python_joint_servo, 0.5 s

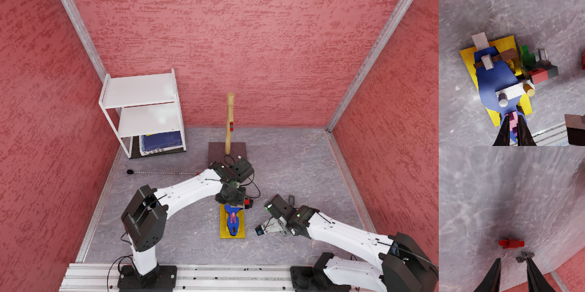R joints 44 69 33 -37 21 -71, 203 -194 55, 44 -9 -89, 84 40 38, 29. L joints -51 104 84 -57 3 -37, 239 -3 121, 10 -21 -97, -25 -95 18, 9. Camera -116 57 901, 63 0 -77, 1 -100 1
right.servo_j([0.773, 1.204, 0.568, -0.648, 0.372, -1.246])
right.gripper.move(0.029)
left.servo_j([-0.890, 1.811, 1.470, -0.999, 0.054, -0.644])
left.gripper.move(0.009)

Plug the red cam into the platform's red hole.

right.servo_j([0.670, 1.288, 0.660, -0.722, 0.279, -0.890])
right.gripper.move(0.031)
left.servo_j([-0.947, 1.780, 1.318, -0.848, 0.007, -0.724])
left.gripper.move(0.008)
